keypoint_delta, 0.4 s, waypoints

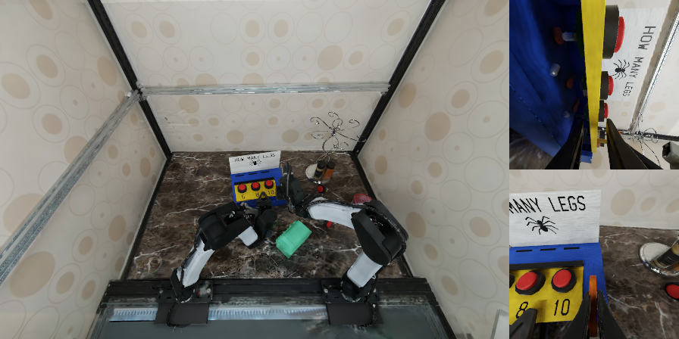R 125 743 544, -11 52 85, 99 2 12, 9. L 33 794 510, -1 10 99, -2 -99 10, 29. Camera 883, -1 76 65, 100 1 0

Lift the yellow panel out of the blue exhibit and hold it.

R501500498507504498490503496 L502501514504493500504502500
